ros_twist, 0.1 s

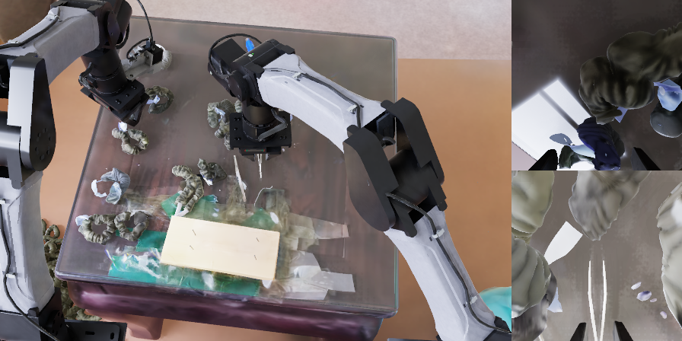R 348 10 13, -2 -1 -100, 9 -100 1, 21. L 423 274 15, -1 1 -100, -57 -82 0, 59. Camera -88 -7 843, 44 3 -90, 5 -100 0

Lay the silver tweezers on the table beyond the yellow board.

right_twist: {linear: {x: -0.004, y: -0.003, z: 0.003}, angular: {x: 0.00, y: 0.00, z: 0.00}}
right_gripper: {position: 0.022}
left_twist: {linear: {x: 0.000, y: 0.000, z: 0.000}, angular: {x: 0.00, y: 0.00, z: 0.00}}
left_gripper: {position: 0.059}
